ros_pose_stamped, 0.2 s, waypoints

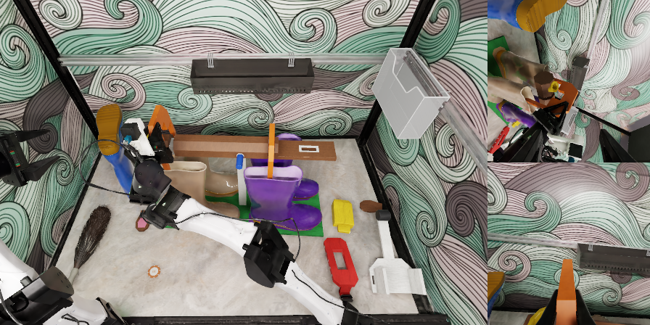R 398 179 403, 97 -1 23, -3 -99 10, 14. L 284 371 459, 82 -43 -37, 44 7 90, 57. Camera -127 -56 888, 64 1 -77, 0 -100 -1
right_pose: {position: {x: 0.3979, y: 0.1792, z: 0.4027}, orientation: {x: 0.618, y: 0.030, z: 0.784, w: 0.045}}
right_gripper: {position: 0.0139}
left_pose: {position: {x: 0.2843, y: 0.3713, z: 0.4593}, orientation: {x: 0.643, y: 0.520, z: 0.223, w: 0.516}}
left_gripper: {position: 0.0570}

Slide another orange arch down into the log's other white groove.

right_pose: {position: {x: 0.3973, y: 0.1624, z: 0.4125}, orientation: {x: 0.620, y: 0.007, z: 0.784, w: 0.038}}
right_gripper: {position: 0.0000}
left_pose: {position: {x: 0.2844, y: 0.3714, z: 0.4591}, orientation: {x: 0.643, y: 0.521, z: 0.223, w: 0.516}}
left_gripper: {position: 0.0577}
